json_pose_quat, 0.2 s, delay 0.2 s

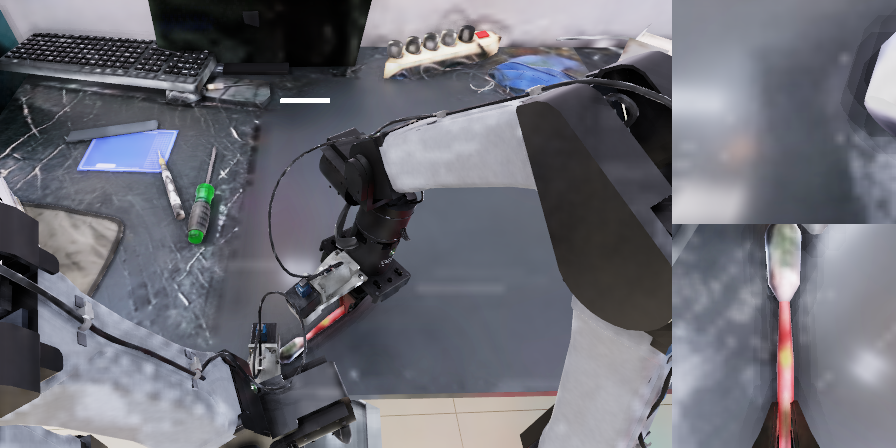R 250 -31 24, -14 22 -97, 77 64 3, 9. L 120 76 -48, 35 2 -94, 0 -100 -2, 33. Camera -65 0 571, 64 -3 -77, -2 -100 2
{"right": {"position": [0.250, -0.031, 0.024], "rotation": [0.110, -0.418, -0.899, -0.071], "gripper": 0.009}, "left": {"position": [0.120, 0.076, -0.048], "rotation": [0.011, -0.984, 0.003, -0.180], "gripper": 0.033}}

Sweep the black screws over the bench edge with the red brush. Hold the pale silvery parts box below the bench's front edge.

{"right": {"position": [0.215, -0.064, 0.018], "rotation": [0.105, -0.476, -0.871, -0.064], "gripper": 0.000}, "left": {"gripper": 0.000}}
